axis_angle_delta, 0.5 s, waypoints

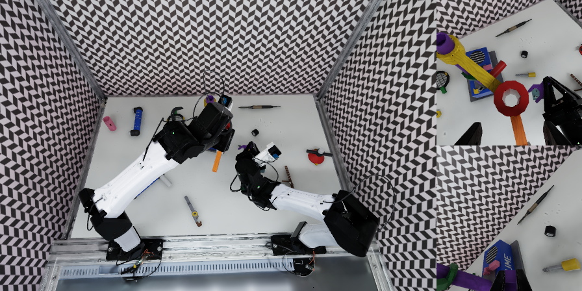R 333 -137 190, 96 -18 -19, -26 -67 -69, 11. L 303 -14 340, 62 -35 -70, -49 -87 0, 60. Camera -92 19 943, 49 -3 -87, -3 -100 2

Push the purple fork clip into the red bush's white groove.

right position: 1.7 0.3 4.5; rotation: 0.93 -0.35 0.08 36.2; gripper: 0.0
left position: 0.0 0.0 0.0; rotation: -0.76 -0.63 0.16 0.1
